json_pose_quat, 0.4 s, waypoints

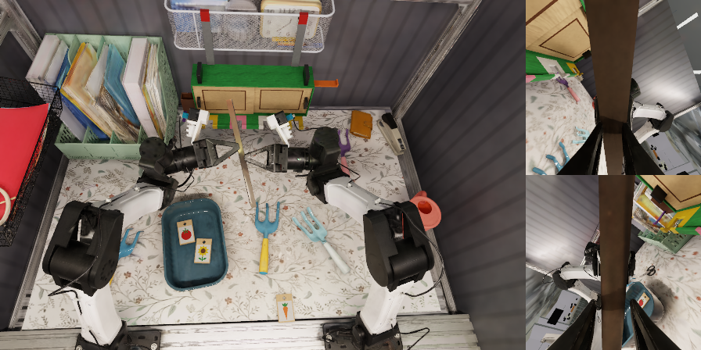R 406 -20 245, 4 100 1, 52 -1 -85, 42. L 429 20 255, 19 -97 12, -51 1 86, 26. Camera 12 -1 908, 46 -7 -89, -4 -100 5
{"right": {"position": [0.406, -0.020, 0.245], "rotation": [0.679, -0.682, -0.178, -0.205], "gripper": 0.042}, "left": {"position": [0.429, 0.020, 0.255], "rotation": [0.701, 0.655, -0.110, 0.262], "gripper": 0.026}}

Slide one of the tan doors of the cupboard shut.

{"right": {"position": [0.403, -0.066, 0.235], "rotation": [0.682, -0.683, -0.180, -0.187]}, "left": {"position": [0.432, 0.028, 0.265], "rotation": [0.680, 0.665, -0.109, 0.289], "gripper": 0.000}}
